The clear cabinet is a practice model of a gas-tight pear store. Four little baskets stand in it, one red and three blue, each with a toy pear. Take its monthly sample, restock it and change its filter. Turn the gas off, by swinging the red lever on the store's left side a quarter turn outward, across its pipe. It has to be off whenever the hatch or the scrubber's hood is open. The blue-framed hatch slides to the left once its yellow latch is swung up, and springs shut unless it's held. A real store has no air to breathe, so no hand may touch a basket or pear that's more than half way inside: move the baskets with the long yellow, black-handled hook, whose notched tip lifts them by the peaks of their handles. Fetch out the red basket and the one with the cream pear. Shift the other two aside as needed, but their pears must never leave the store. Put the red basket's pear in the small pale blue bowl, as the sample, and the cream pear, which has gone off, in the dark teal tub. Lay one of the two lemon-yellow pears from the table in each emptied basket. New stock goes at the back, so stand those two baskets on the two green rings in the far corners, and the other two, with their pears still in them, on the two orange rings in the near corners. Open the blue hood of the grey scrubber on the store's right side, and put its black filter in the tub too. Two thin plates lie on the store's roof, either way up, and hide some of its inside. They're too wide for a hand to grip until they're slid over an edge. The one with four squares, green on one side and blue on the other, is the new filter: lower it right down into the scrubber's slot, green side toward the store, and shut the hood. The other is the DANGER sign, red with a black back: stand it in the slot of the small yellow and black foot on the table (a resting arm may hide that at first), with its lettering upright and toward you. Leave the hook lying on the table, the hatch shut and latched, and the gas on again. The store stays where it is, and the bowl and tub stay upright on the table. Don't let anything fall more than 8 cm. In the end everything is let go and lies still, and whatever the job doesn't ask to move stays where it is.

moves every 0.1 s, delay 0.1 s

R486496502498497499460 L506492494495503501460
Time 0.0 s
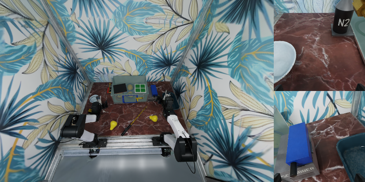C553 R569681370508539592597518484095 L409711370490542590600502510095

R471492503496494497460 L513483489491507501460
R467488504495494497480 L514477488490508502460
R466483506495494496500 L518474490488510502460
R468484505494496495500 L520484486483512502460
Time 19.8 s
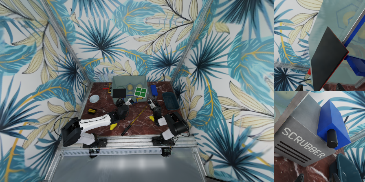C553 R554703369507520598570429509036 L467674356485520597540591487044

R492477506510495502500 L506509501505498523500
R495487504505497501500 L506511501505497525500
R498489504504499501500 L505509502505496525500
R499490504503500501500 L506508502504495525500
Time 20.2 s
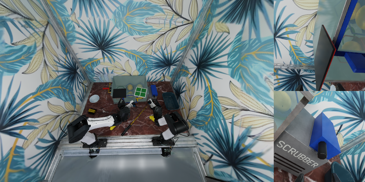C553 R552698369504513599570429506036 L469679356480513597517598490044

R499492504 L505508503503494524500
R498494504 L504506503502494521500
R497496504 L503505503501495517500
R497497504 L502501502501496511500
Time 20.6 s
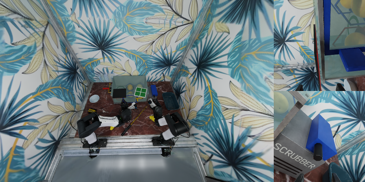C553 R553697369505511599570429504036 L471683356473506596493599492044

R497497505 L502501502501497509500
R497496505 L504502503500498508500
R497496505 L505506503500498510500
R497496505 L506506504500498510500
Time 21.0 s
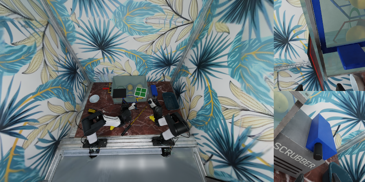C553 R553697369505511599570429504036 L470685357468503595482598491044

R497496505 L507505504500498509500
R496496505 L506499503500499505500
R497497504 L506495503
R497498503 L506494503
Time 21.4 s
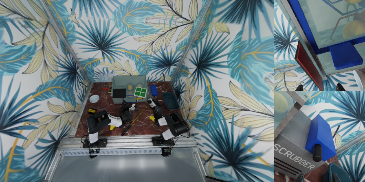C553 R553696370505511599570429504036 L470688357465501594473596489044

R497498503 L506495503
R497498503 L507495503
R497498503 L507495503
R497498503 L507495503
